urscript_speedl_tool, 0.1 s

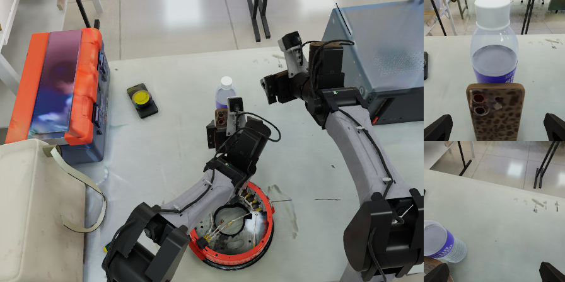R 158 633 535, -32 58 75, 92 1 38, 91. L 36 725 461, -10 41 91, 99 1 10, 91. Camera 877, -2 87 49, 100 2 0

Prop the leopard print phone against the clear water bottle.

speedl(in_tool([0.000, 0.000, 0.000, 0.00, 0.00, 0.00]), a=5) # right
rq_move(0) # right
speedl(in_tool([0.036, 0.003, -0.052, -0.02, 0.04, -0.04]), a=5) # left
rq_move(0) # left
